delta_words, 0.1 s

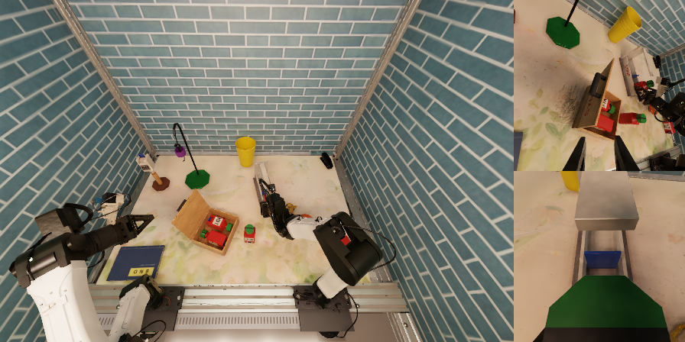R 65 742 431, -17 58 80, 98 2 20, 64. L -345 531 241, 42 57 71, 81 -58 -1, 26. Camera 801, 1 77 64, 100 -1 0

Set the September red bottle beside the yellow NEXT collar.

R right 1 up 5 away 1 tipaway 1 L right 0 close 1
